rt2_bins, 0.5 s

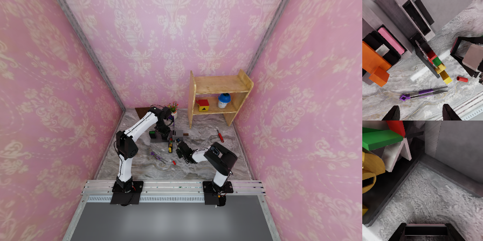R 277 -41 14, 57 40 -72, 56 -83 -1, 43. L 326 71 163, -7 -10 -99, -59 -80 12, 50. Camera -111 -54 898, 62 0 -79, 0 -100 0

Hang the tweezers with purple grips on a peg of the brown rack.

0 128 128 128 128 128 128 149 105 136 125 135 135 203 119
